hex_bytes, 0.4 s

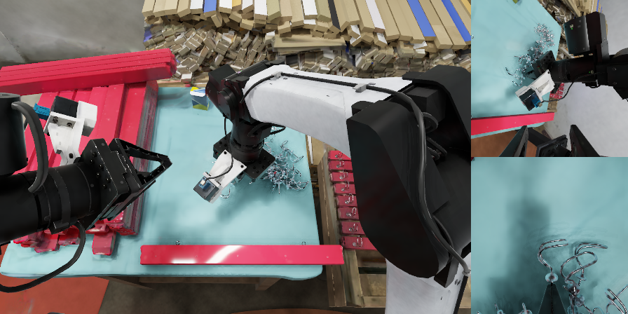R 5 535 245, -11 99 -12, -74 0 67, 1. L -109 336 163, 58 62 53, 64 -75 18, 43. Camera 569, 0 88 48, 100 0 0

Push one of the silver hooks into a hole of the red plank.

7CF81389B800800800FFF8008008008008008008E5
